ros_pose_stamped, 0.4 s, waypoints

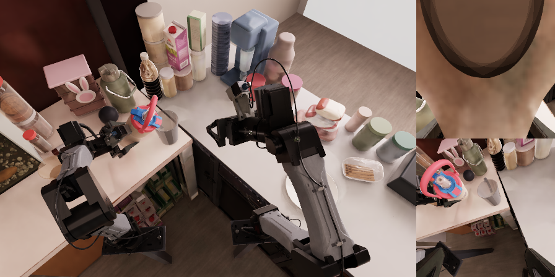R 219 -90 354, 54 57 -62, 44 -82 -37, 92. L 332 220 171, 60 -71 -36, -78 -44 -44, 76. Camera -145 -24 900, 51 -4 -86, -7 -100 0
right_pose: {position: {x: 0.2190, y: -0.0905, z: 0.3543}, orientation: {x: -0.889, y: -0.142, z: -0.347, w: 0.264}}
right_gripper: {position: 0.0922}
left_pose: {position: {x: 0.3318, y: 0.2202, z: 0.1714}, orientation: {x: 0.639, y: -0.521, z: 0.556, w: 0.106}}
left_gripper: {position: 0.0757}

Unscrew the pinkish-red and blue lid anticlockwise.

right_pose: {position: {x: 0.2222, y: -0.0852, z: 0.3480}, orientation: {x: -0.891, y: -0.134, z: -0.346, w: 0.263}}
left_pose: {position: {x: 0.3560, y: 0.1887, z: 0.2298}, orientation: {x: 0.555, y: -0.618, z: 0.556, w: 0.030}}
left_gripper: {position: 0.0576}
